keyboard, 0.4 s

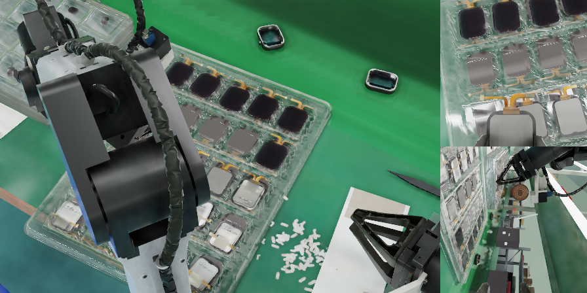R 162 743 435, -77 4 63, -9 -100 -4, 24. L -105 782 619, 37 80 47, 76 4 -65, 34. Camera 864, 0 81 59, 100 0 0

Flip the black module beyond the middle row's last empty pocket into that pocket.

L> a11 f18 w8 q7 x10
